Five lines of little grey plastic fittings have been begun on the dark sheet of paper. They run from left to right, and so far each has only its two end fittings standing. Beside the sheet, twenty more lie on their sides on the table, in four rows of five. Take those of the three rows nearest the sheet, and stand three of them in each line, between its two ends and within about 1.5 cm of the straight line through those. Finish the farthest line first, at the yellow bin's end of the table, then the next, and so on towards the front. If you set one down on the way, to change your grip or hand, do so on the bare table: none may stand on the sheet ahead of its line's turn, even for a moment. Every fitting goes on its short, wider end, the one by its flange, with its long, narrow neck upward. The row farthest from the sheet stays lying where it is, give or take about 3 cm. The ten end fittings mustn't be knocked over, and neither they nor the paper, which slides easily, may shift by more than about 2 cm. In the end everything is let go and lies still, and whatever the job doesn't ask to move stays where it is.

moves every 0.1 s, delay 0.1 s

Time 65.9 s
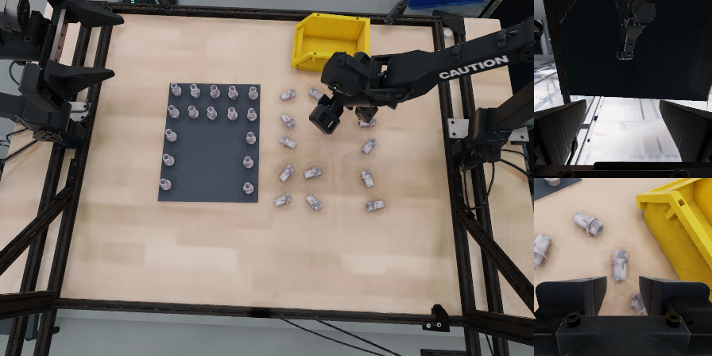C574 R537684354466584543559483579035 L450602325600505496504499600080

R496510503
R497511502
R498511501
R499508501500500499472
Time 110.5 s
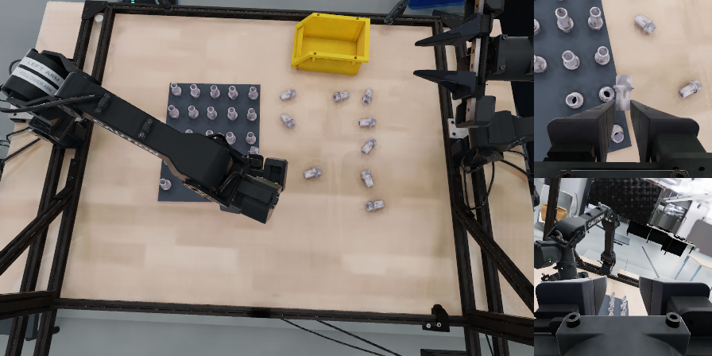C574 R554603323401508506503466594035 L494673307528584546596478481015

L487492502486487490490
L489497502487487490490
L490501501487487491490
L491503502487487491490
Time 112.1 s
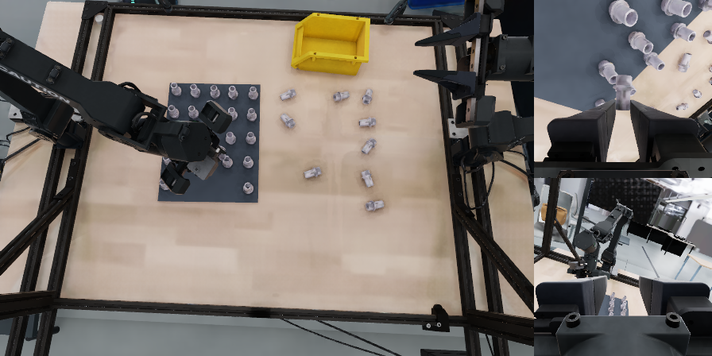C574 R554603323401508506503466594035 L478673311554583512554455571015

L492504501487487490490
L492504501487487490490
L492503502487487490490
L492504502487487490490
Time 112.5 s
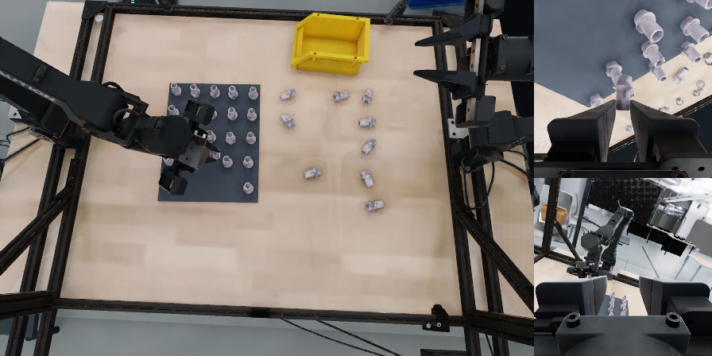C574 R554603323401508506503466594035 L475674311563577508534463587015

L492504502487487490490
L492505502487487491490
L492505502487487491490
L493506501487487490490
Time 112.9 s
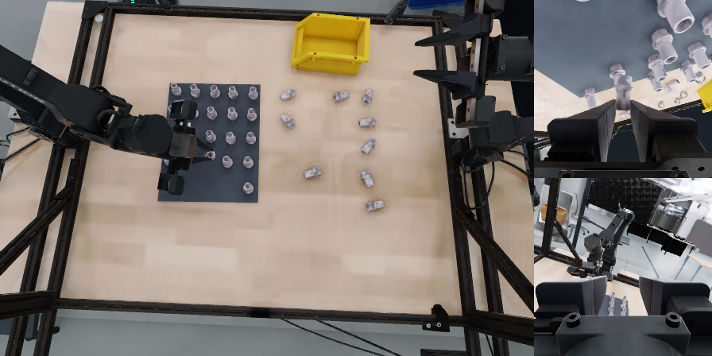C574 R554603323401508506503466594035 L472676312571570507513477597015

L494507501487486490490
L496508502487487490490
L497509501487487491490
L499511501492492494490
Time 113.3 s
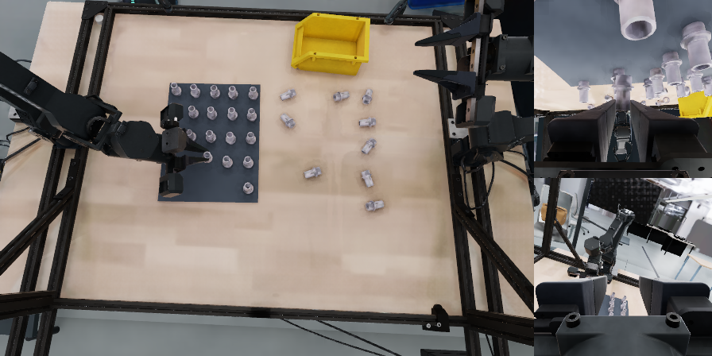C574 R554603323401508506503466594035 L470679313578562509492495600015

L500512500498497498490
L500512501
L499511500
L499506501500500500521
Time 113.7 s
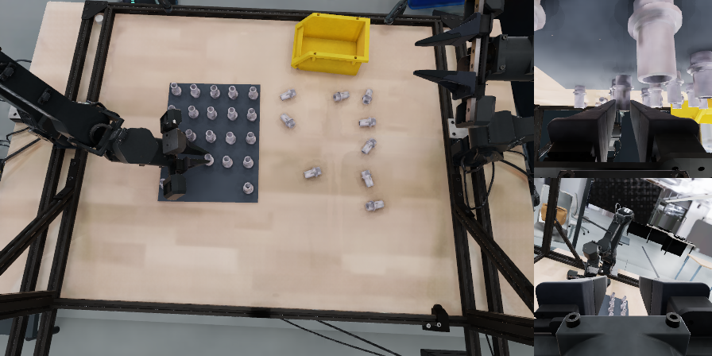C574 R554603323401508506503466594035 L470683313580560511487499599015

L500503501500500500521
L500495501500500500516
L500488500
L517473498501498501500
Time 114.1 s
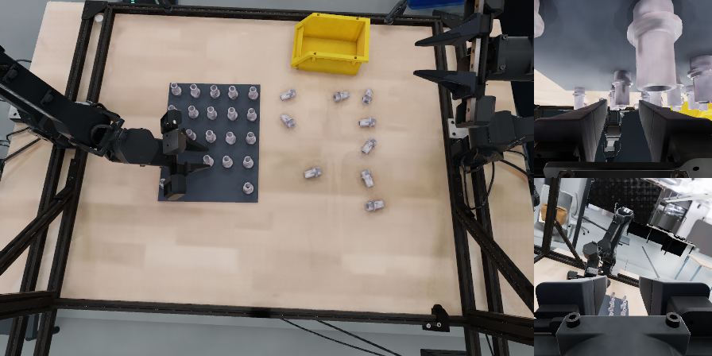C574 R554603323401508506503466594035 L470683313580559511487500599034

L534462497502495502500
L525472498502496501500
L508491500
hold
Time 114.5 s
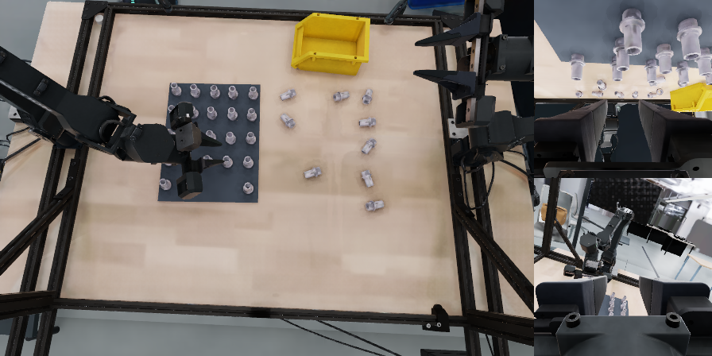C574 R554603323401508506503466594035 L478673312578560515483497598034

hold
hold
L504499499
L514497497500499499500
L528495495499498499500
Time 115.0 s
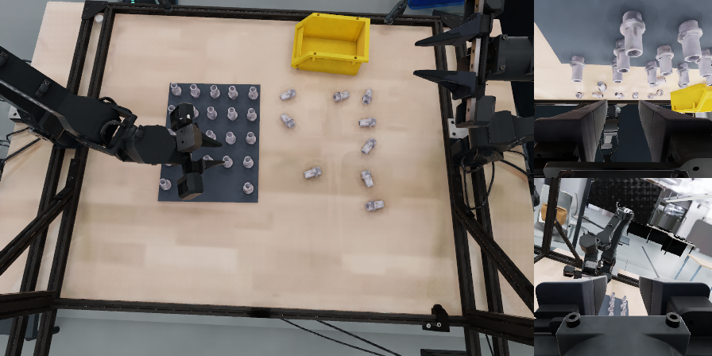C574 R554603323401508506503466594035 L479673311578561515483497598034

L542495493499497498500
L552498493500496498500
L558503492499496498500
L560507494499495498500
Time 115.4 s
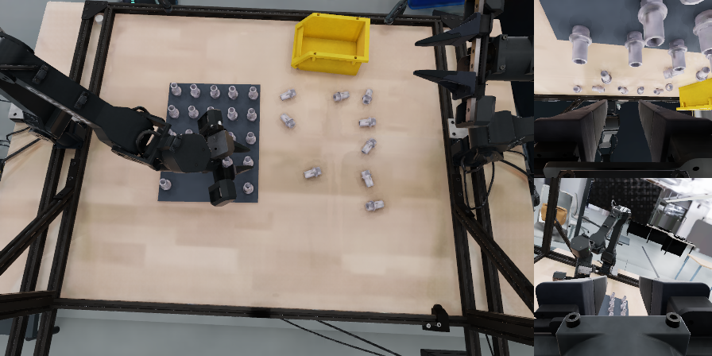C574 R554603323401508506503466594035 L497673308579559518479498598034

L558512496499495498500
L552516496500496498500
L544518498500496498500
L533516500500497498500
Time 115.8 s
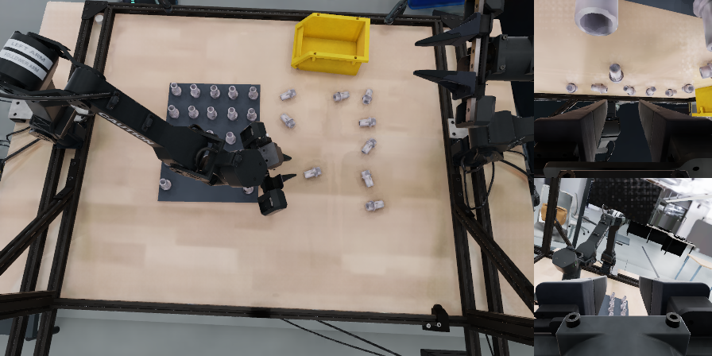C574 R554603323401508506503466594035 L518679306579557523473499596034

L520510501
L508504501
L502500500
hold
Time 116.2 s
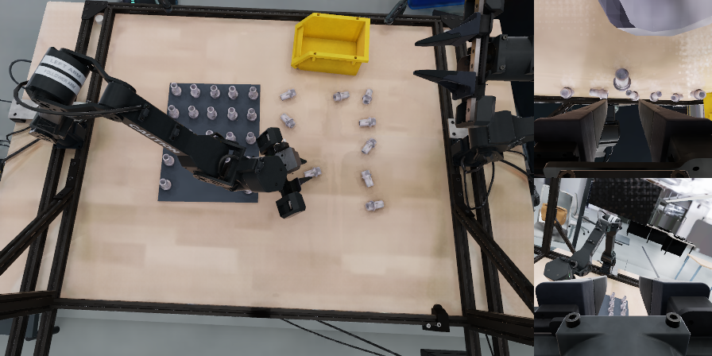C574 R554603323401508506503466594035 L525683306579556524471500596034

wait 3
L501506500
L502511501
L503513501
L503513501
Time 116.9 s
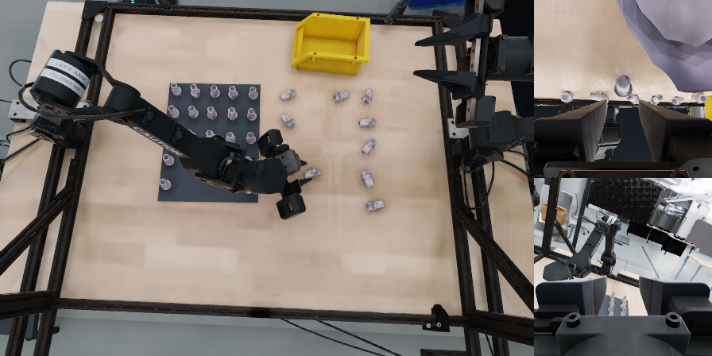C574 R554603323401508506503466594035 L526685306579557524471500596034

L502513500
L502513500
L501508500500500500473
L500504501500500500473
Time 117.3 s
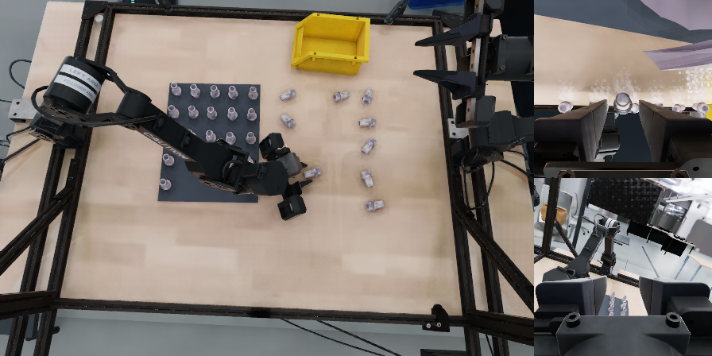C574 R554603323401508506503466594035 L526690306579557524471500596029

L500494500500500500483
L499489500500500500493
L487471501493500505493
L473456502487501510493
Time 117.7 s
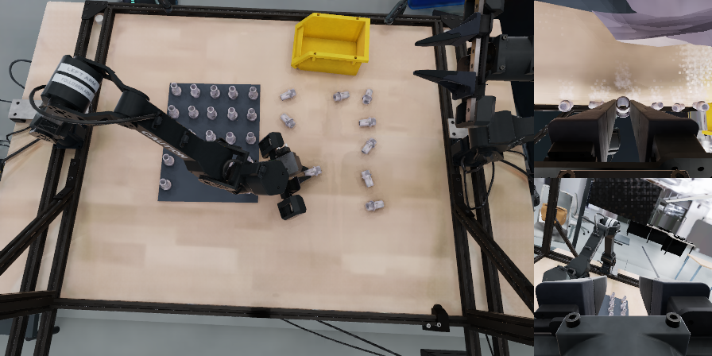C574 R554603323401508506503466594035 L526687306578557524471500596014

L466450502484502513490
L465452502484502514490
L466451502484502513490
L466450502484502513490
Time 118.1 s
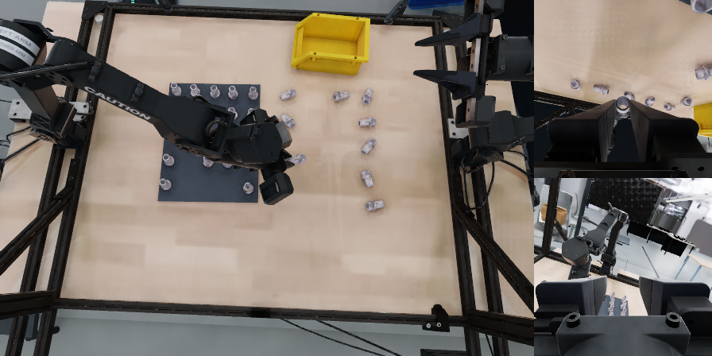C574 R554603323401508506503466594035 L513668307566574509471515595014

L466451501484502513490
L465450501484502513490
L479471501490501508490
L494489500496500502490
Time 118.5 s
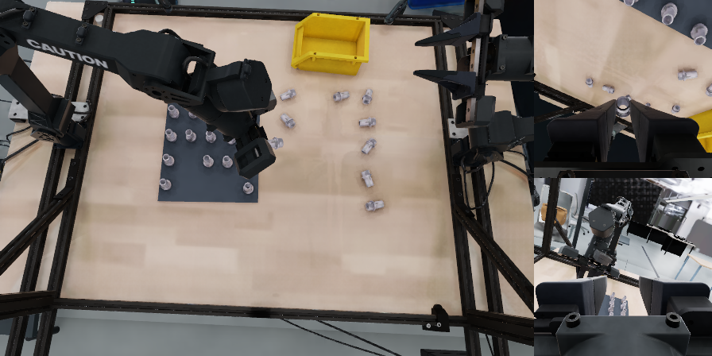C574 R554603323401508506503466594035 L501649308552585491468529590014

hold
hold
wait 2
L491511503497498506490
L469535508489492519490
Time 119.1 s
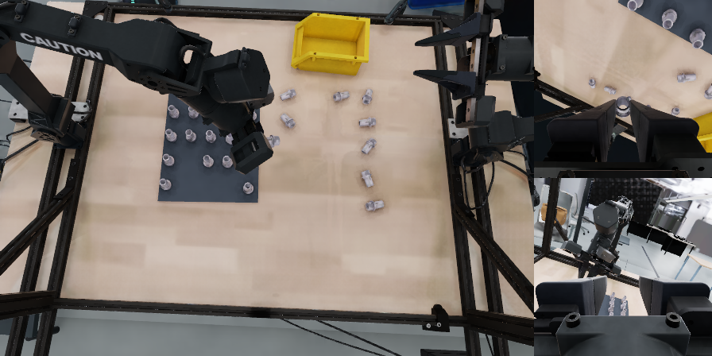C574 R554603323401508506503466594035 L500648308550586490467530590014

L439557513480482536490
L415562510473473547490
L409548503471468550490
L421528497474470544490
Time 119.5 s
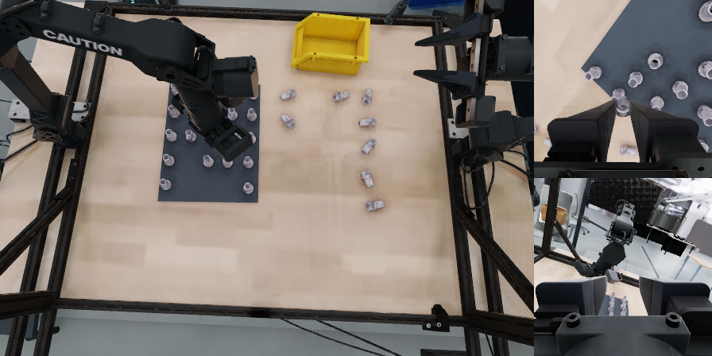C574 R554603323401508506503466594035 L474668313508596473430525567014

L450511495483479529490
L479503497493491513490
L496500498499498503490
hold
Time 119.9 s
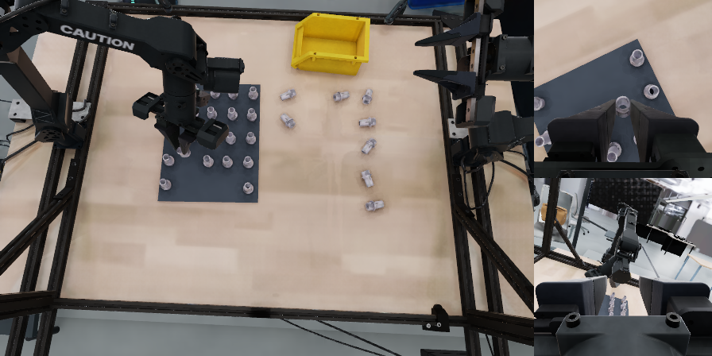C574 R554603323401508506503466594035 L456672312484588455410506543014

hold
hold
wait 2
L500505500497494501490
L500511499495489503490
